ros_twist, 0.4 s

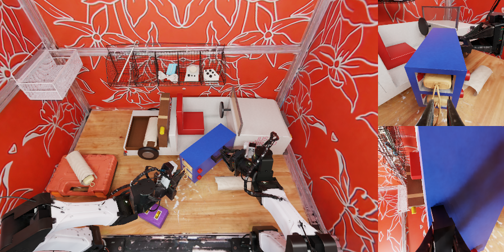R 312 -188 179, 70 66 -28, -21 -19 -96, 21. L 227 -11 172, 71 -67 -22, -69 -73 0, 17. Camera -127 -54 874, 65 1 -76, 0 -100 -1

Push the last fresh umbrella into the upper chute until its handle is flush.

right_twist: {linear: {x: 0.046, y: 0.035, z: 0.009}, angular: {x: 0.01, y: -0.03, z: -0.59}}
right_gripper: {position: 0.000}
left_twist: {linear: {x: 0.000, y: 0.000, z: 0.001}, angular: {x: 0.00, y: -0.01, z: 0.00}}
left_gripper: {position: 0.016}
